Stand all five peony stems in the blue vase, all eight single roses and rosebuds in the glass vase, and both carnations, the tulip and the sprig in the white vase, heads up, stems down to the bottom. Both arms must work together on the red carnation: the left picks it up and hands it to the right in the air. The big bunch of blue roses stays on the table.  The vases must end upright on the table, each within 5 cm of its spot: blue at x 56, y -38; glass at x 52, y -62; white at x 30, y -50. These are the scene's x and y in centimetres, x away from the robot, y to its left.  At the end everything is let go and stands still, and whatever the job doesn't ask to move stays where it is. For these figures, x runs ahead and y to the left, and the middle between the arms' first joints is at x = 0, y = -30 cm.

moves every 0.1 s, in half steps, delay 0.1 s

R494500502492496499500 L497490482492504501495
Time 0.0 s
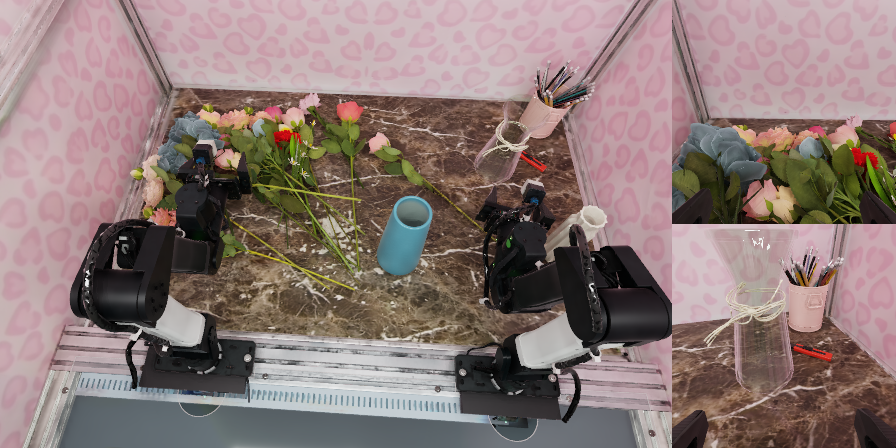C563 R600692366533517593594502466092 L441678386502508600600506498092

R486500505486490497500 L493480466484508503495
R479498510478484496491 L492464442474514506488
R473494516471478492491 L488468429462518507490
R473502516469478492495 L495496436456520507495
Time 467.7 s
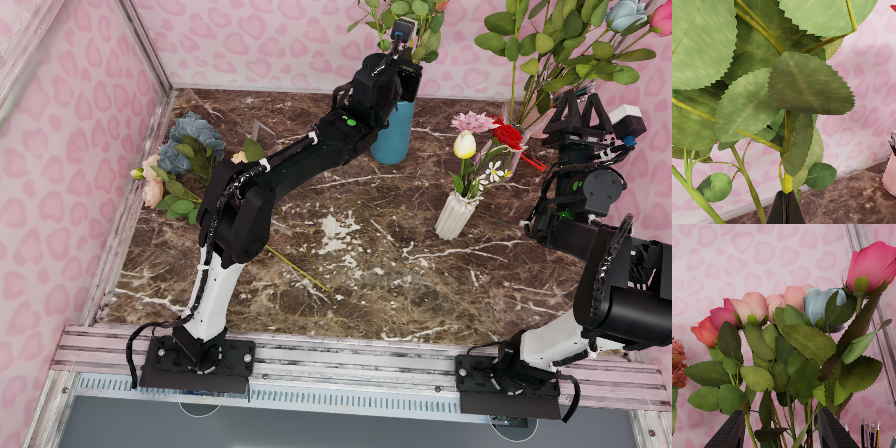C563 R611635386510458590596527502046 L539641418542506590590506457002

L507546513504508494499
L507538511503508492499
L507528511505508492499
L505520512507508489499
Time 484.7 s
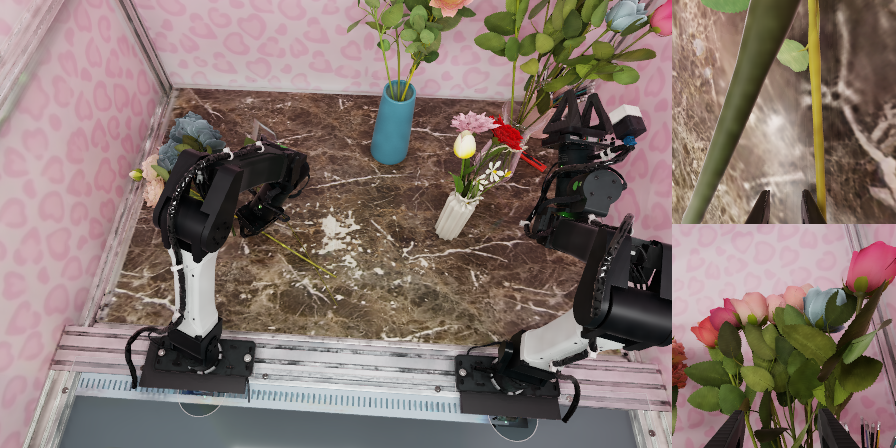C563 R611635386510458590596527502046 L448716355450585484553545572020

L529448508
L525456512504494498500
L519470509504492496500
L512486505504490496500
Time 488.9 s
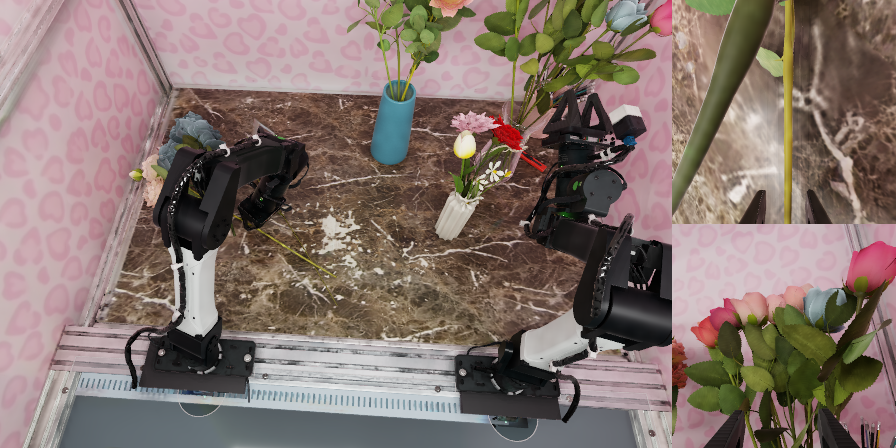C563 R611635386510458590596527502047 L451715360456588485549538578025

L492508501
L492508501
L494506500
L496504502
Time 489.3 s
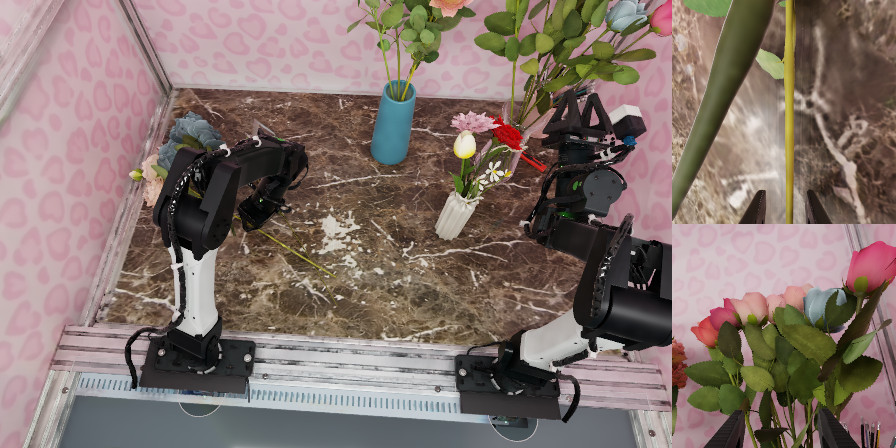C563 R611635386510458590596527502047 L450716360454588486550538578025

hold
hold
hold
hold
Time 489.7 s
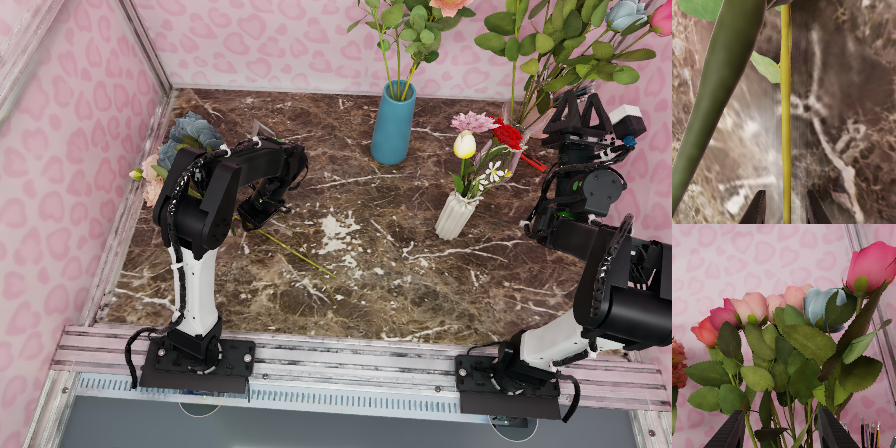C563 R611635386510458590596527502047 L450716360454588487550538578025

hold
L500500498500500500474
L500500500500500500474
L502498500500500500491
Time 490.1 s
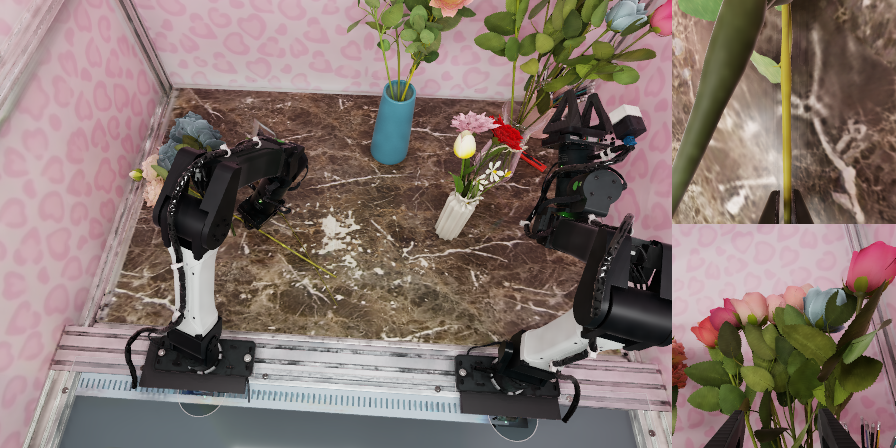C563 R611635386510458590596527502047 L449716360454588487550538578005

hold
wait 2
L505498490502496498500
L510498479500492498500
L517496459500486498500
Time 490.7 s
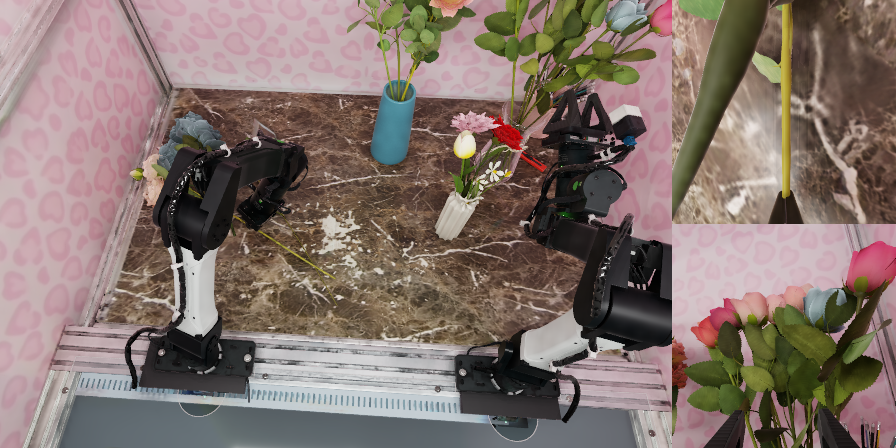C563 R611635386510458590596527502047 L449717360454588486549538578000

L524494442502480498500
L530494427500476498500
L536492425500476496500
L534492427500474496500
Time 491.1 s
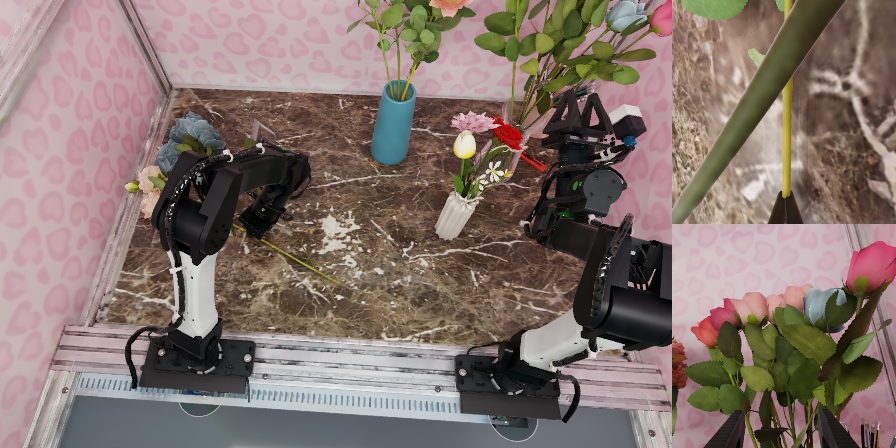C563 R611635386510458590596527502047 L452717352454587483543539581000

L529490434502474496500
L526488442502476496500
L522488450500478496500
L519488456500482496500
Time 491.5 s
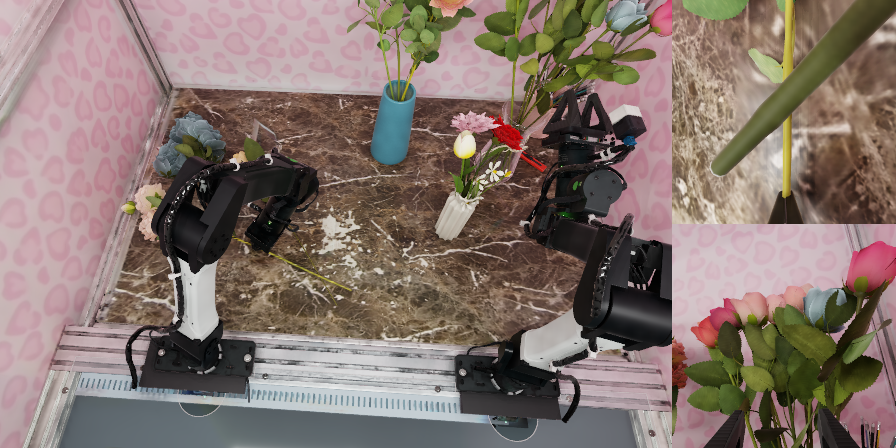C563 R611635386510458590596527502047 L455717345455587480536538585000

L515486461500484496500
L515486463500486496500
L513486467498488496500
L513486467498490496500
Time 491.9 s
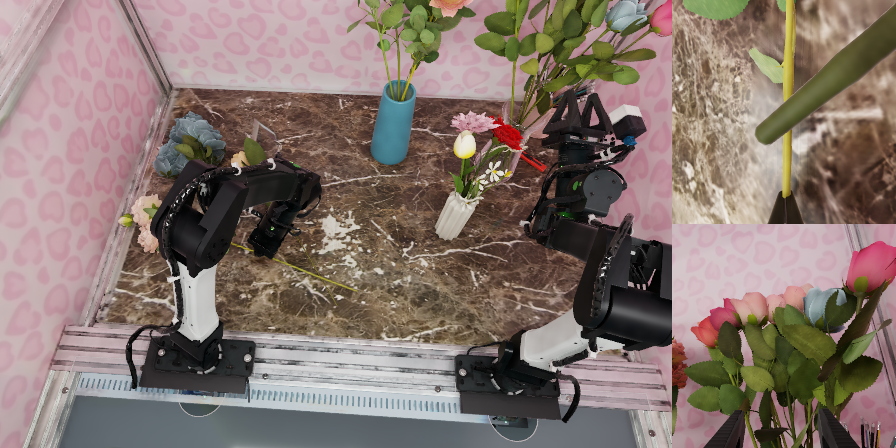C563 R611635386510458590596527502047 L456717341457588479531537588000

L511486465498490498500
L511484465498490498500
L510484471498492498500
L506484477498494498500
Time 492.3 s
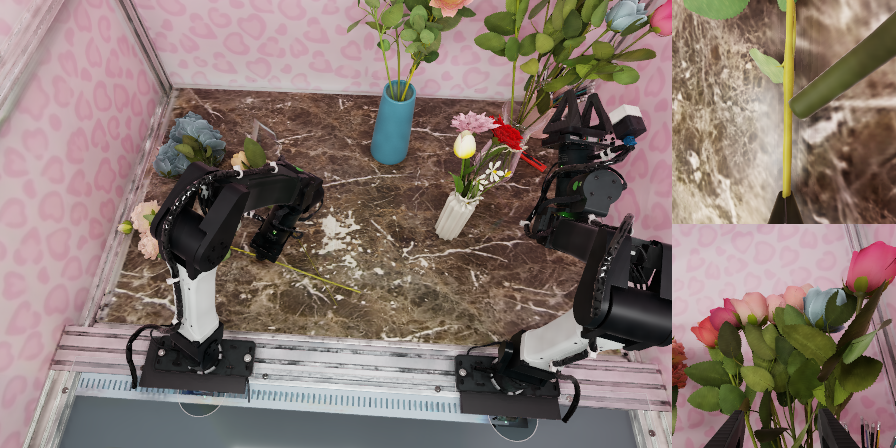C563 R611635386510458590596527502047 L457717339457588478529537588000

L502486480496496498500
L503486482
L503486482
L503484482
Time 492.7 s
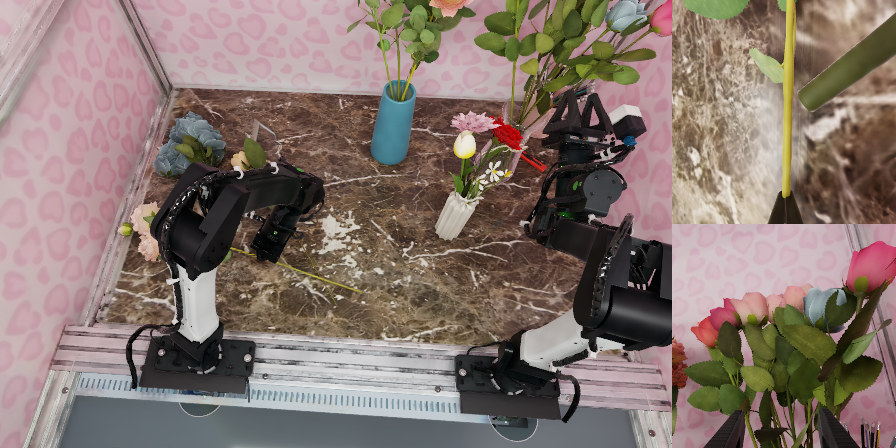C563 R611635386510458590596527502047 L458717339458588477528536589000

L503486484
L501490488
L499496492
L498500496
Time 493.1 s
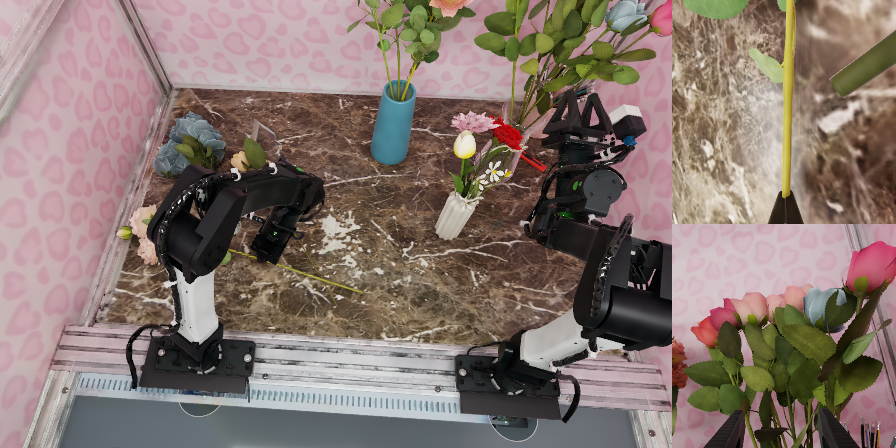C563 R611635386510458590596527502047 L458715337459588476528537588000

hold
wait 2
L498488500502502502500
L498476498502504506500
L496452496505506510500
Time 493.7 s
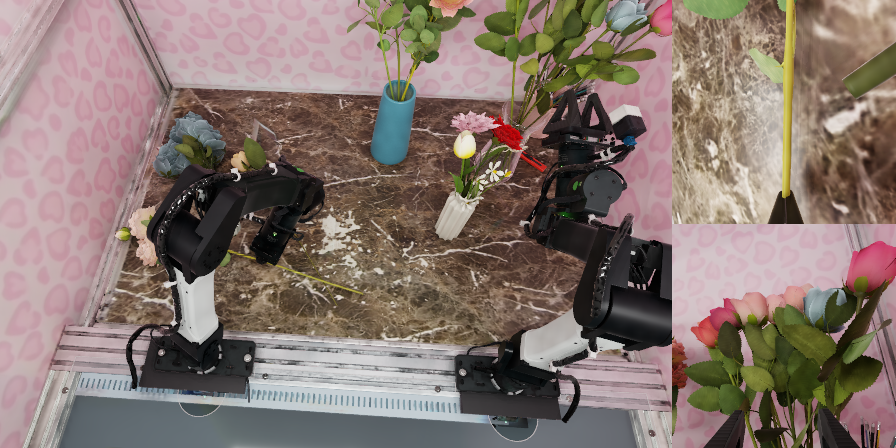C563 R611635386510458590596527502047 L458714336458587475528538588000

L494434498507510515500
L494414506517516517500
L493400515523522518500
L494400521531526516500
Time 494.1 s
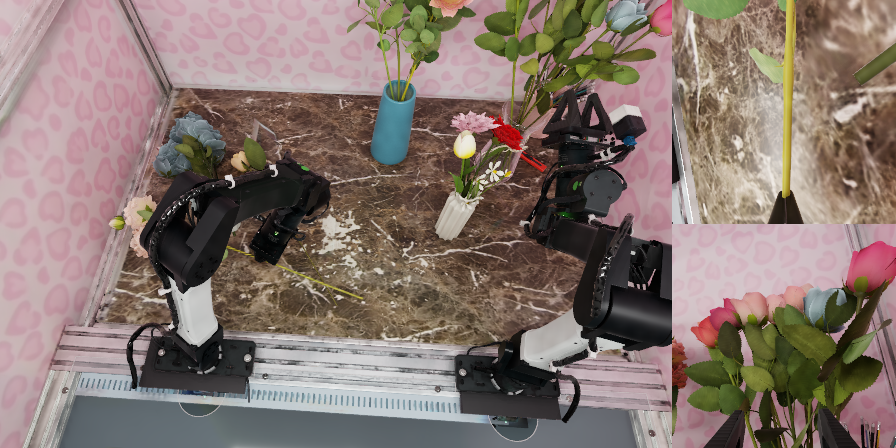C563 R611635386510458590596527502047 L459704335452586483532535588000

L494402527535528511500
L497408532539530511500
L499408536541532509500
L501410540541532509500
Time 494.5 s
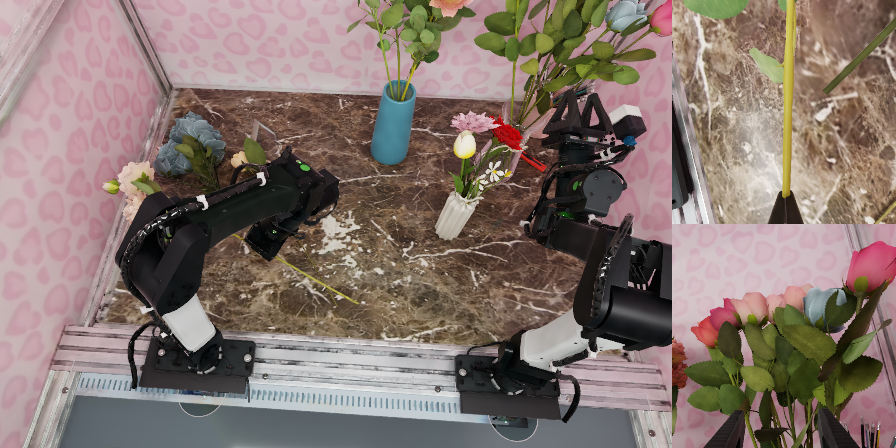C563 R611635386510458590596527502047 L460690337449586505544521587000

L503408542543534509500
L503408544543534509500
L505406544543536509500
L507410544541534509500
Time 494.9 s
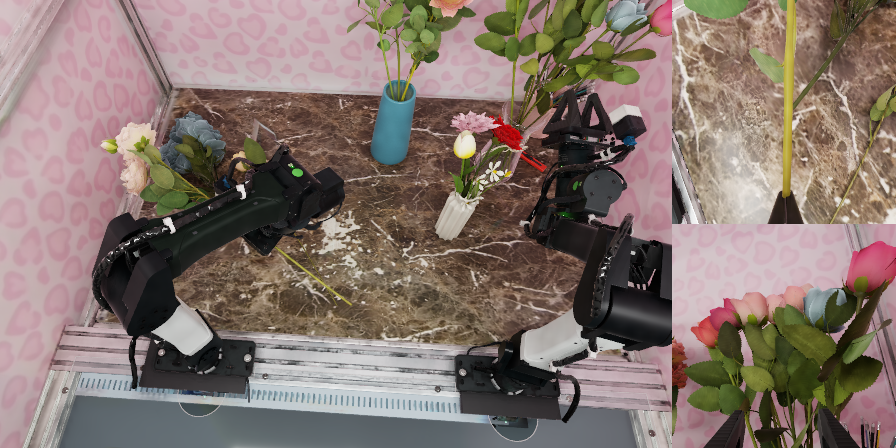C563 R611635386510458590596527502047 L460679340451583526555507583000

L509412543541532509500
L509428539535526507500
L507440536529522506500
L508458531520514504500
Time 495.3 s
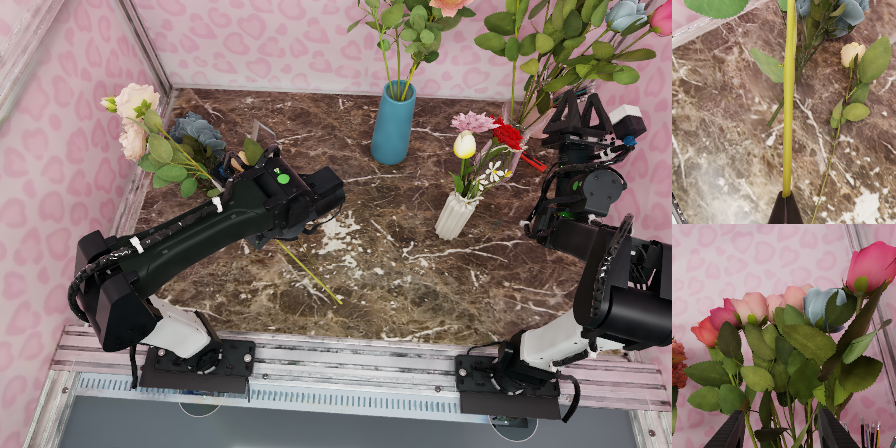C563 R611635386510458590596527502047 L461669342454577544566497575000

L510468527516510503500
L512476525514508501500
L512480523512506501500
L512482523512506499500
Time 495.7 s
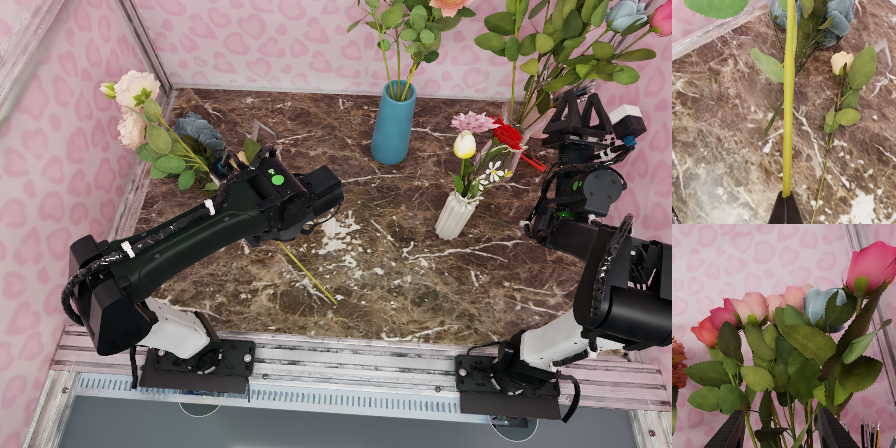C563 R611635386510458590596527502047 L460666343454575548569496572000

L512482523512504499500
L512484521512504499500
L511490515510502497500
L507496510
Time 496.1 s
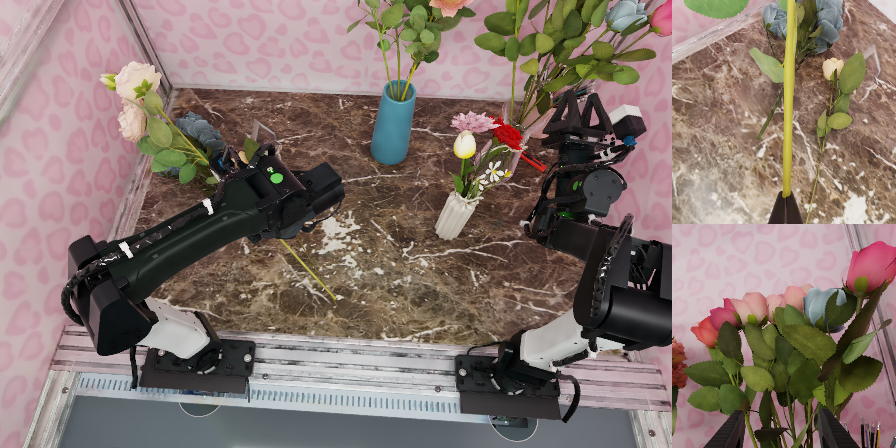C563 R611635386510458590596527502047 L461664345455573551570494571000

L504500506
hold
hold
hold
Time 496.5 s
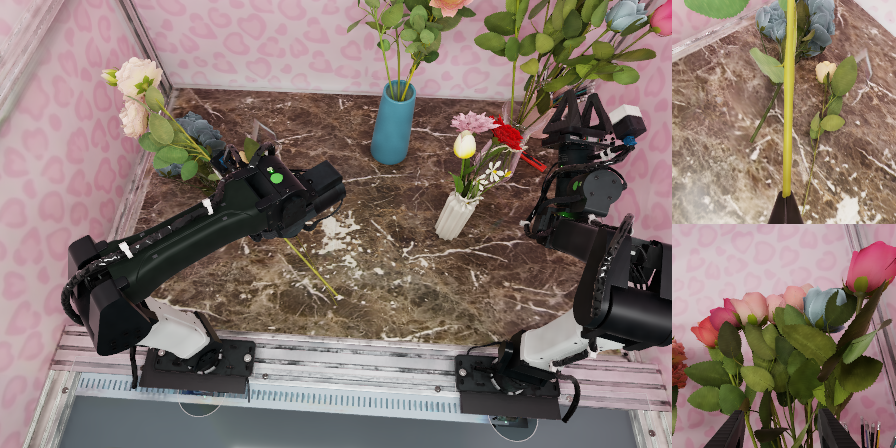C563 R611635386510458590596527502047 L462664346456572553571491570000

hold
L513486511506504504500
L528470524512510505500
L552446546525518510500
L565430561535524515500
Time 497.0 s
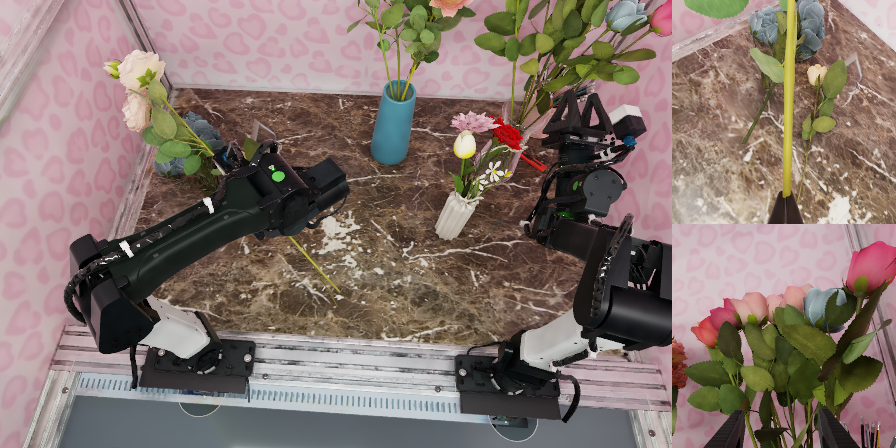C563 R611635386510458590596527502047 L465661348457570557572488568000

L574420570541528517500
L574414574544528519500
L576408576546528519500
L580406578548530518500
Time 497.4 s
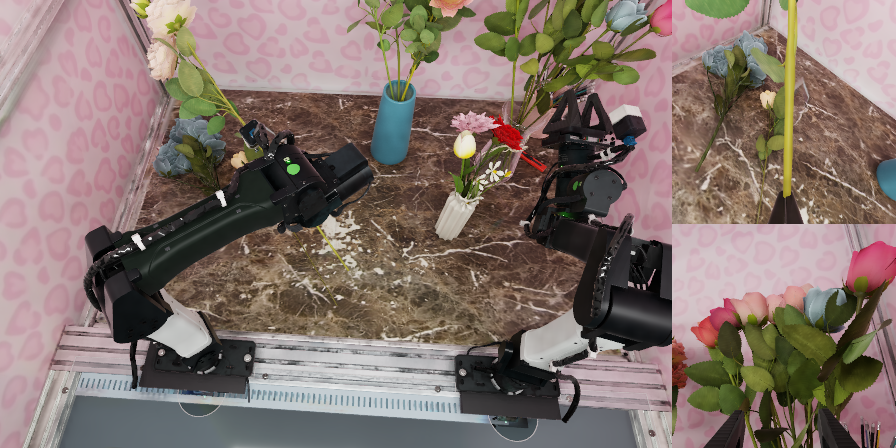C563 R611635386510458590596527502047 L476649358463555575582481554000

L586406580548530518500
L591402581550530518500
L590402579550530518500
L590400579549530516500
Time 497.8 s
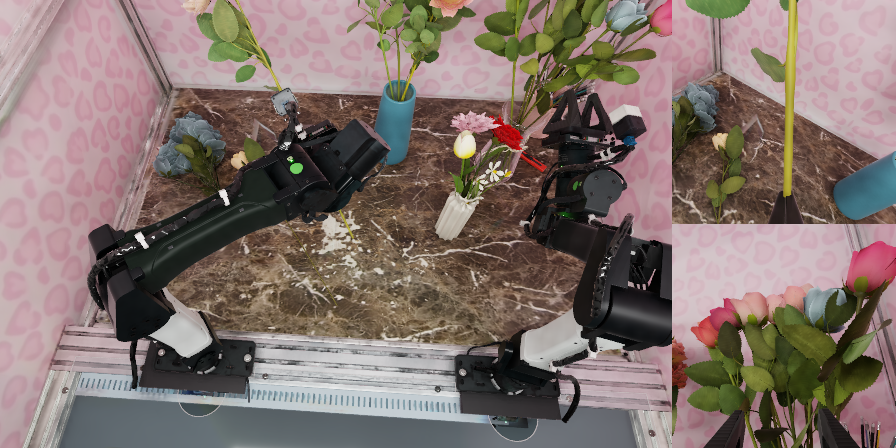C563 R611635386510458590596527502047 L490635371474530592592481533000

L592390579551532512500
L593384581553532510500
L595390583553536510500
L599392581553538512500
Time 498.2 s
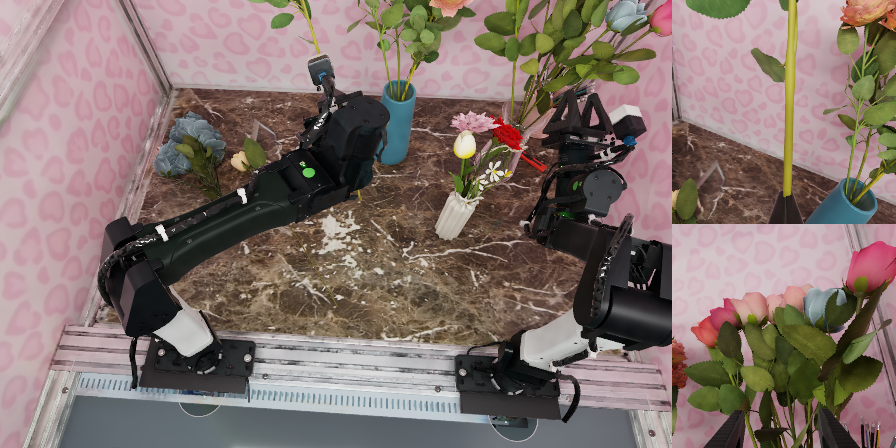C563 R611635386510458590596527502047 L502622382484508598597484517000

L598380577557542510500
L598364571559544507500
L593362567561544507500
L595368565559544507500
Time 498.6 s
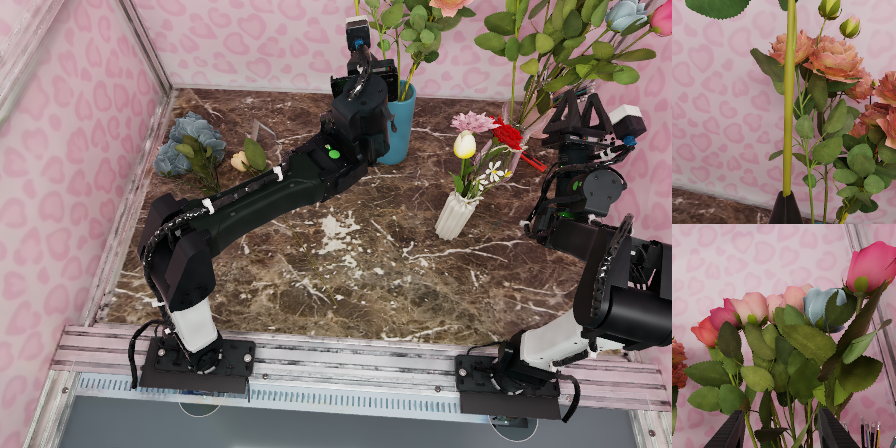C563 R611635386510458590596527502047 L514612393497490599599488502000

L591396563551540508500
L587424561543536511500
L568450543531530510500
L562472545523524508500
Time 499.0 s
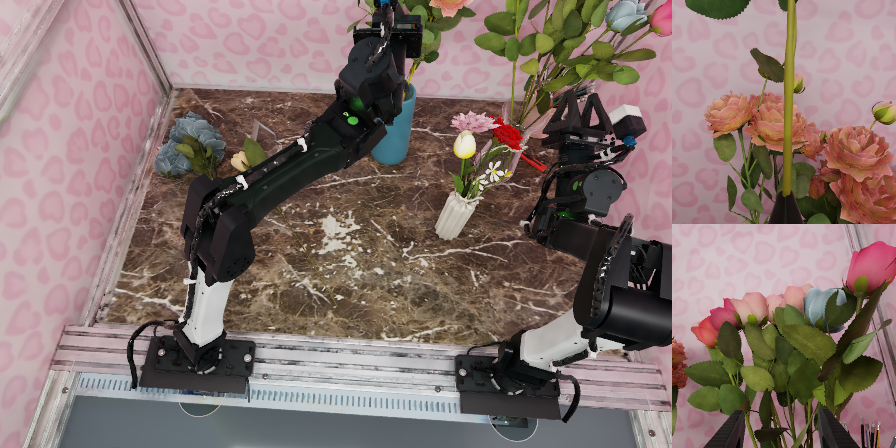C563 R611635386510458590596527502047 L525598405510471595599492488000

L558484552516520505500
L552506550512516503500
L546538547507514508500
L535566533503514508500
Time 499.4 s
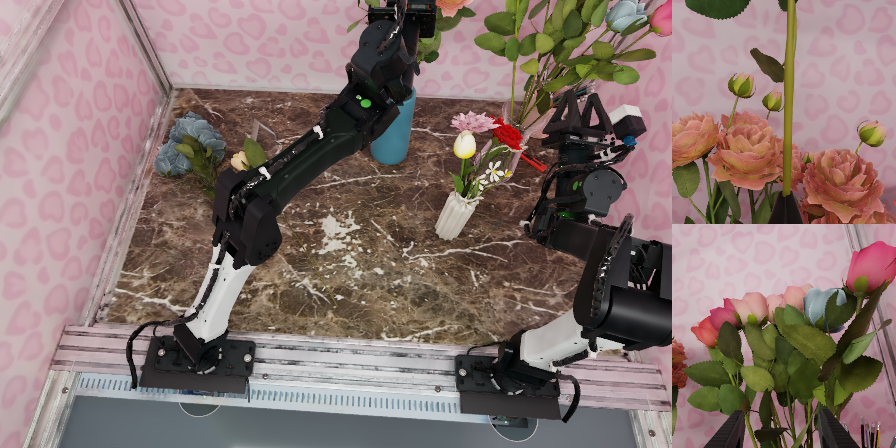C563 R611635386510458590596527502047 L531596412513465593598492483000

L525566518504514506500
L517570511508512499500
L510568505512512495500
L502556498515512489500
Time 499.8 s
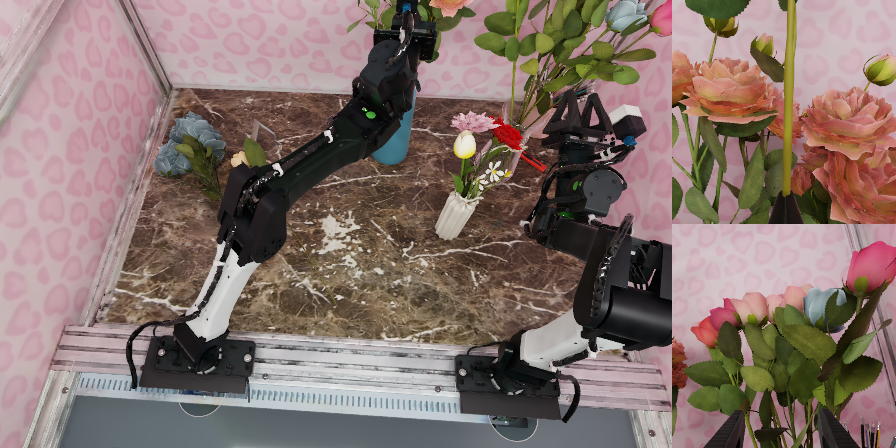C563 R611635386510458590596527502047 L535614417516471595599498483000

L496552496517512485500
L496526494517512485500
L496526496517512483500
L498538496517512483500
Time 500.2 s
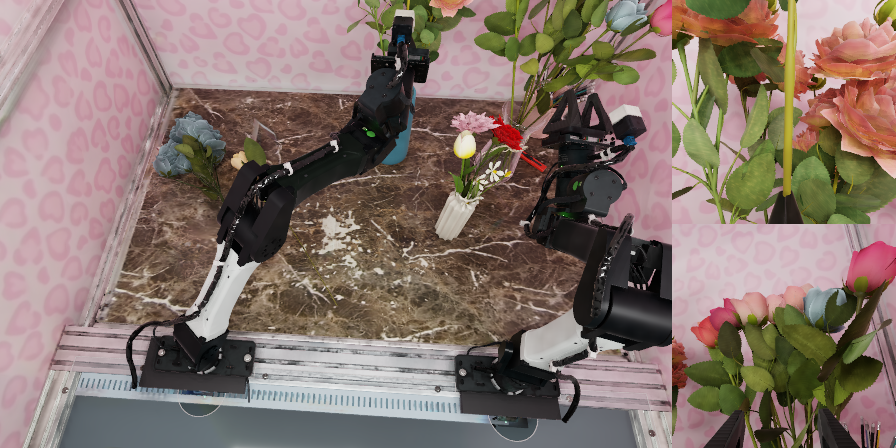C563 R611635386510458590596527502047 L534623417515470594599497483000

L500548500513512485500
L504572504511510489500
L504580506509510489500
L502570504509510489500
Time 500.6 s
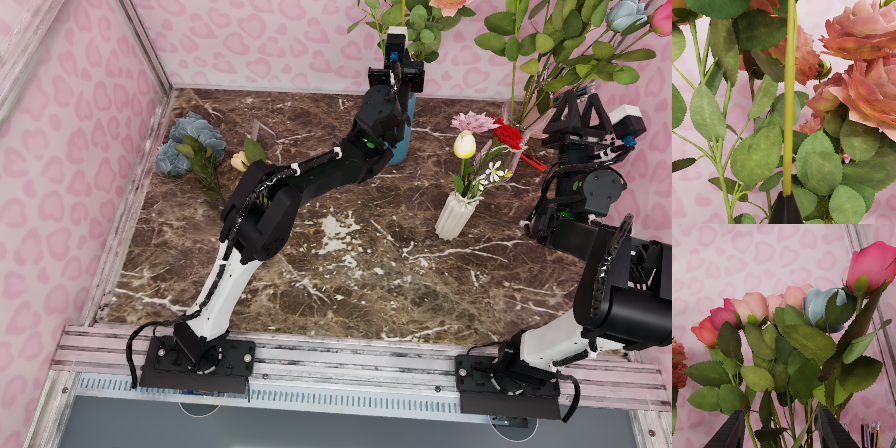C563 R611635386510458590596527502047 L534632416514467593598492483000

L500576504509510487500
L498570502511510487500
L496564502511510485500
L496562500509510487500
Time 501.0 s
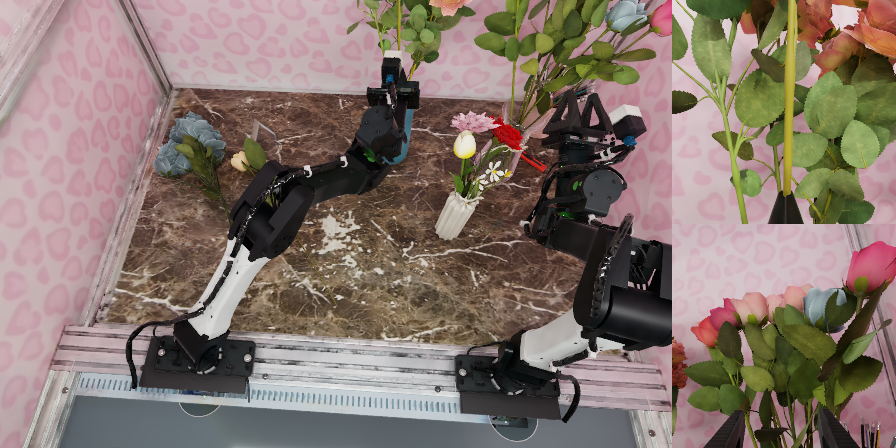C563 R611635386510458590596527502047 L534642417513467593598490482000

L496550500509508489500
L496540498509508489500
L496536500509508491500
L498536500508508493500
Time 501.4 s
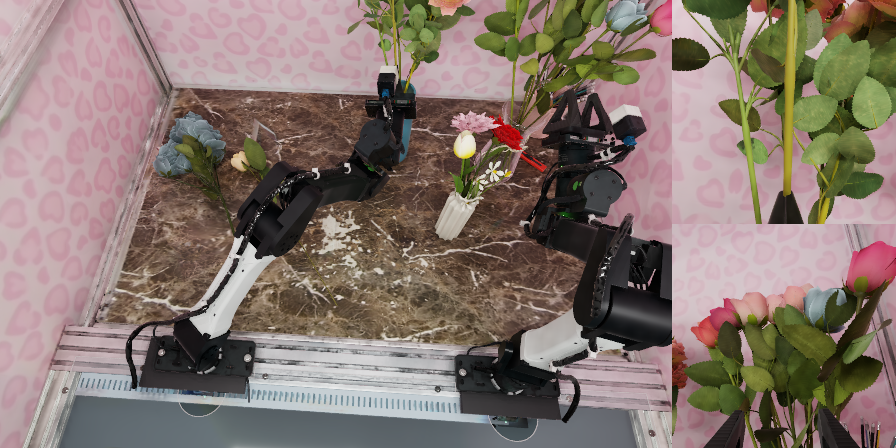C563 R611635386510458590596527502047 L533649417512465593597486482000

L500532500506510496500
L500530500506510496500
L500530500506508496500
L500532500506508496500
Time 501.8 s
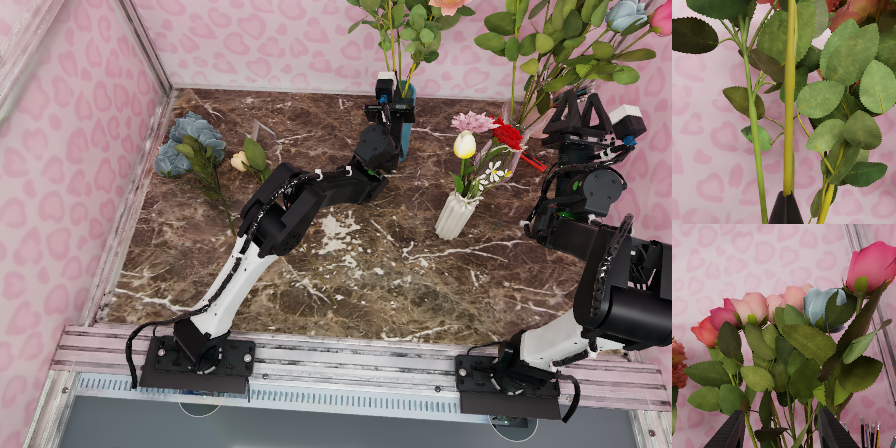C563 R611635386510458590596527502047 L533652417512465593597485482000

L500536502506508498500
L500530502506508498500
L500522500506508498500
L500516500506508498500
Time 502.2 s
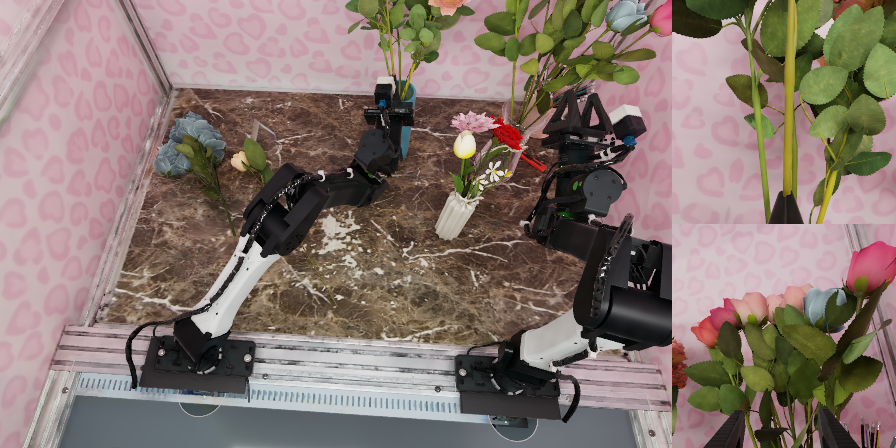C563 R611635386510458590596527502047 L533655418511465593597484482000

L500512500506508498500
L500514500506508498500
L500512500506510500500
L500512500506508500500
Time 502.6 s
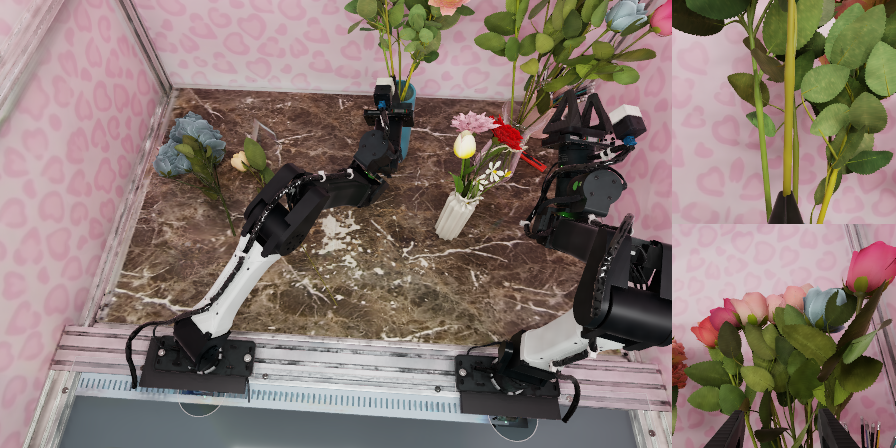C563 R611635386510458590596527502047 L533655417511464593597483481000

L502510500504508502500
L504508502
L504508502
L504508502
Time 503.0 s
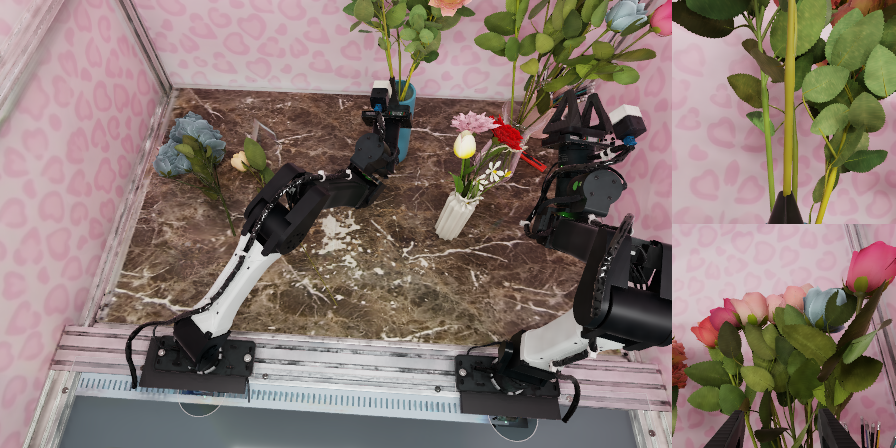C563 R611635386510458590596527502047 L533655417514461591596483478000

L502510502
L502510502
L502510502
L502508502
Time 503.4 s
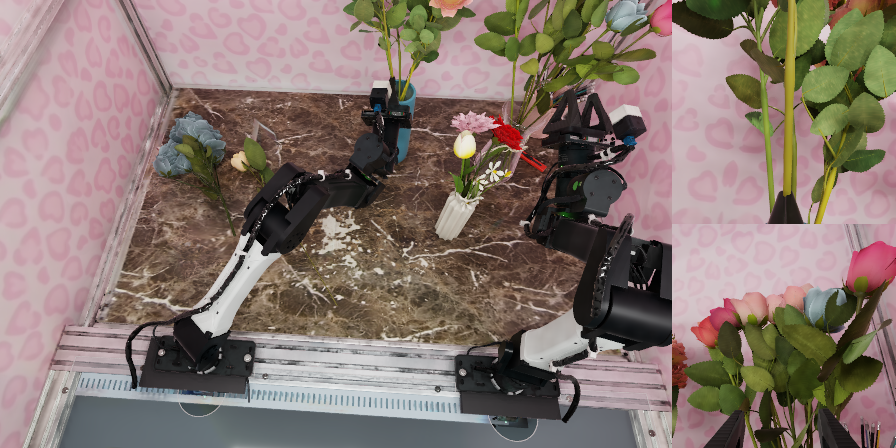C563 R611635386510458590596527502047 L533656417515461591596483477000

L502508502
L502508502
L502508502
L502508502
L502508502
L502508502
L502508502
L502506502
L502508502
L502506502
L502504502
L500504502
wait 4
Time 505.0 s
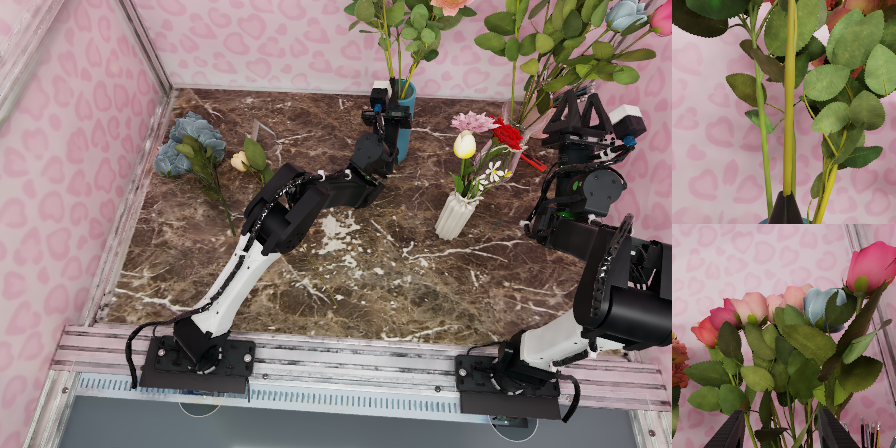C563 R611635386510458590596527502047 L533656417515461591596483477000

hold
L500502500500498500540
L500502500500498500540
L500500500500500498531
L500494498502500498507
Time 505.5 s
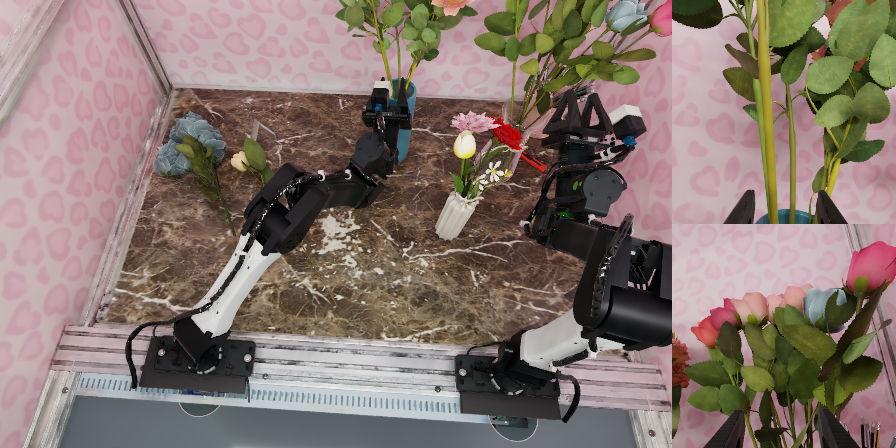C563 R611635386510458590596527502047 L533657418515463592596484478041

L500494498
L500494496
L498494496
L498494498
L495490482
L492488469500500498500
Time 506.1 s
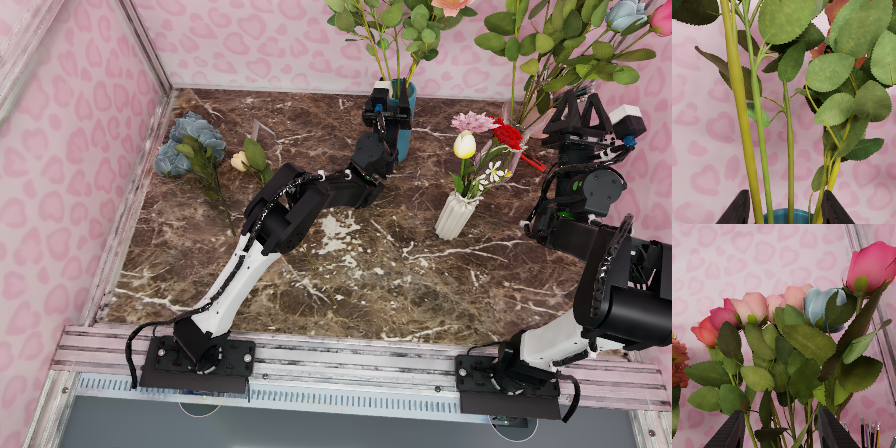C563 R611635386510458590596527502047 L533657418515463592596484478045

L486480445496500498500
L478464429494498500500
L474448424494496498500
L470428428500496494500
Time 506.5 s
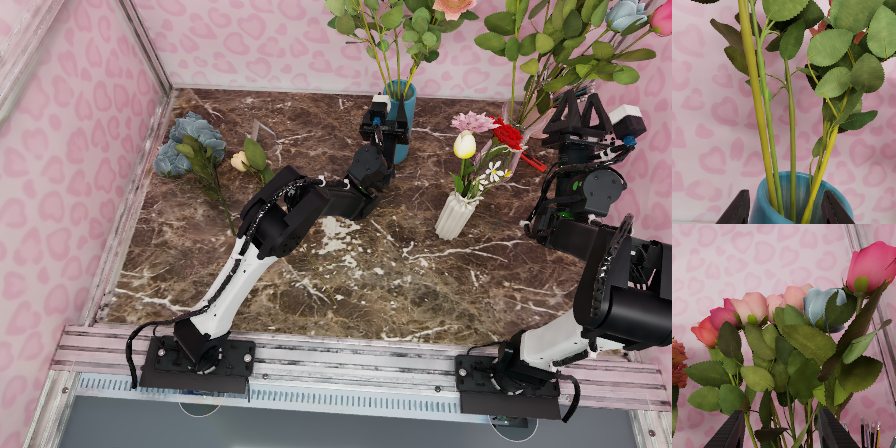C563 R611635386510458590596527502047 L531664410516471594597488479045

L475412434507498489500
L479404439511500487500
L480406447511500485500
L480410451511500485500
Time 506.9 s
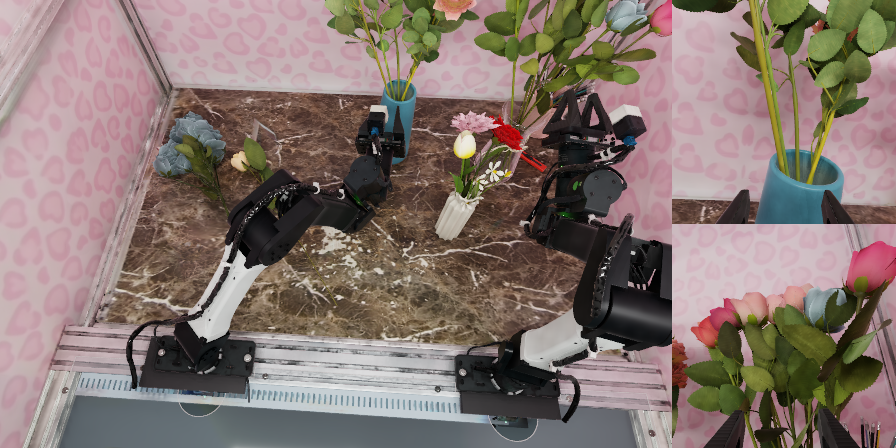C563 R611635386510458590596527502047 L529663403516476596597489481045

L483410457513500485500
L483412459513500485500
L485416467513500485500
L485416467513500485500
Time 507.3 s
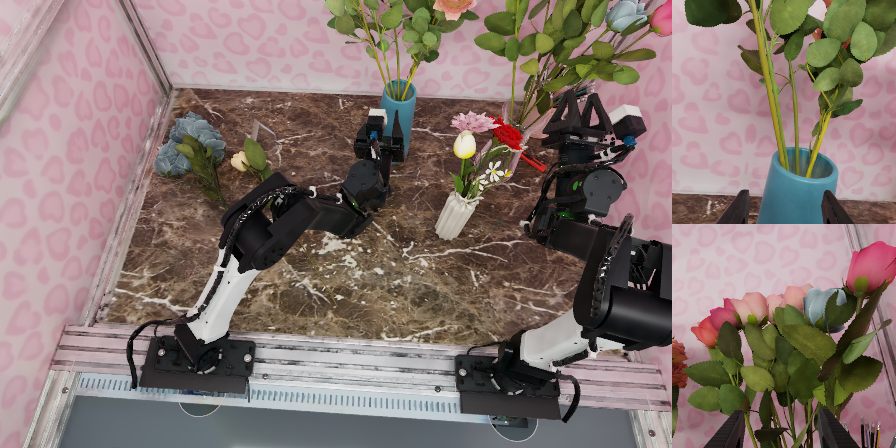C563 R611635386510458590596527502047 L528662399516477596598489481045

L485414465513500485500
L485414463513502485500
L487414465513502483500
L488416471515502483500
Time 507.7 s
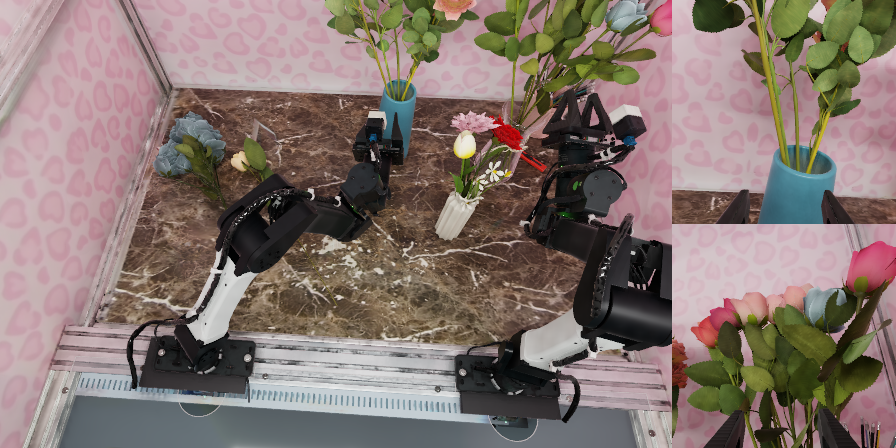C563 R611635386510458590596527502047 L528661397516477596598490482045

L488422477515502485500
L488424479513502485500
L488422479515502485500
L488422479515502483500
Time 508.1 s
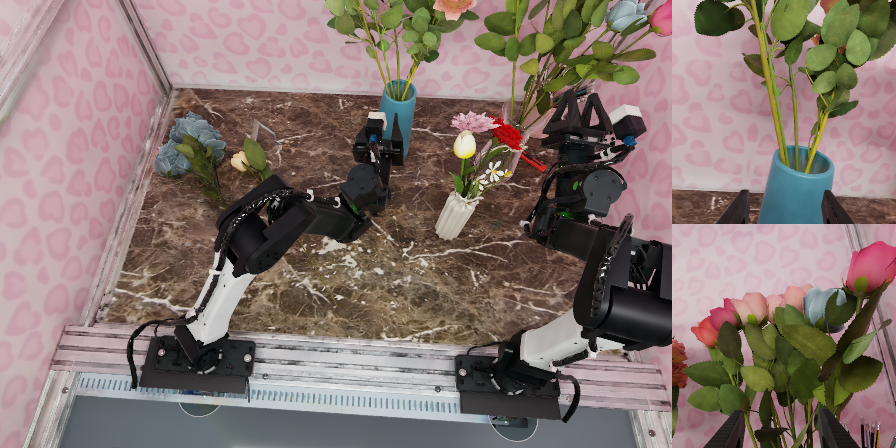C563 R611635386510458590596527502047 L527660396516477596598489482045

L490428481513502485500
L493446485511502489500
L495474492506500494500
hold
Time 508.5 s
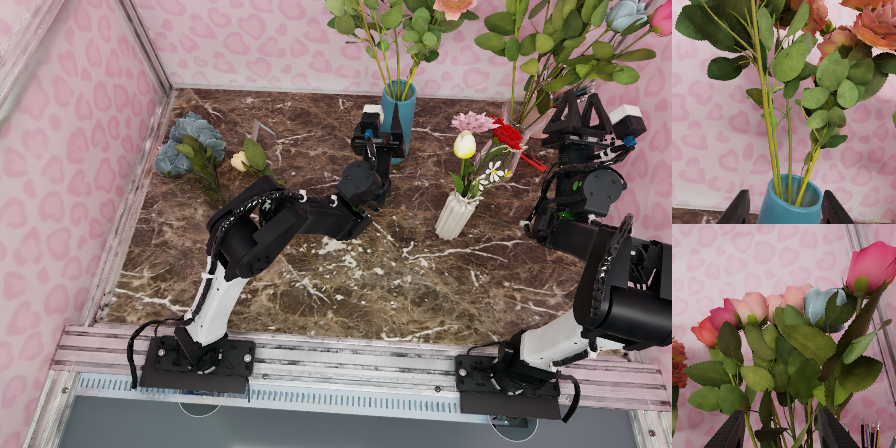C563 R611635386510458590596527502047 L526650394514470594597484480045

L502508502
L504510502
L504510504
L504510504
L502510504
L502510504
L502508504
L502508504
L502508504
L502508504
L502508504
L502506502
L502506502
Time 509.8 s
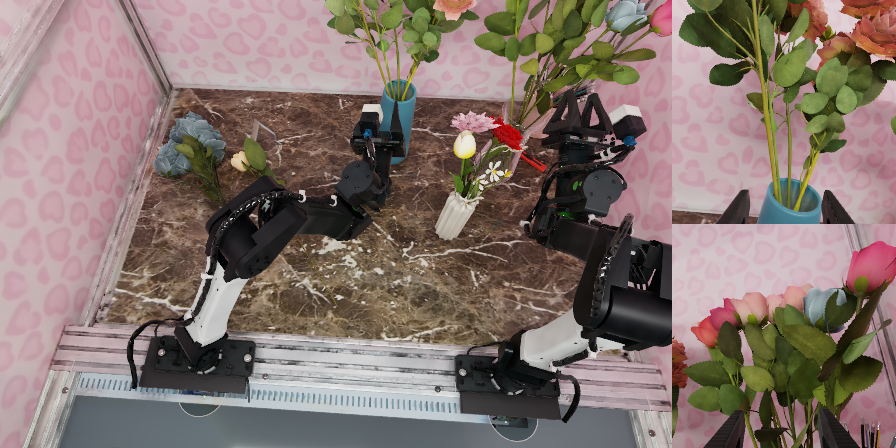C563 R611635386510458590596527502047 L526650394514470594597483480045

L502504502
hold
hold
hold
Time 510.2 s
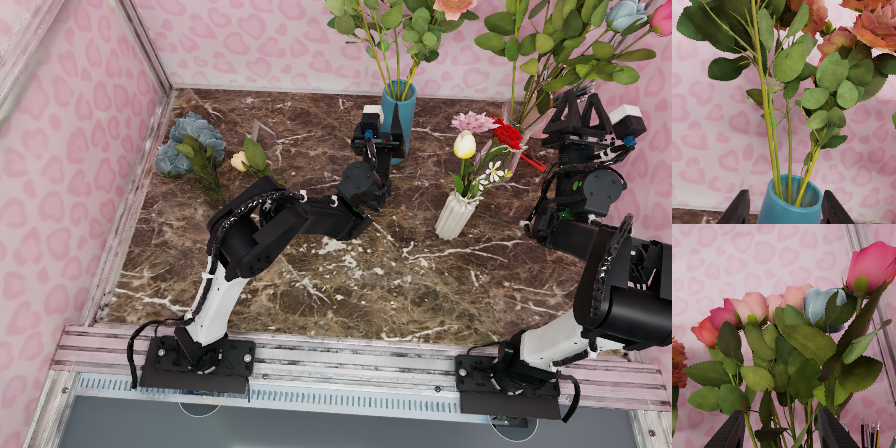C563 R611635386510458590596527502047 L526651394514470594597484480045

L500496500
R489484485492496495500 L479496488494502502500
R476466470483494491500 L456498477487504507500
R462448453475492490500 L433498463481506510500
R458446447471490486500 L422476454480508506500
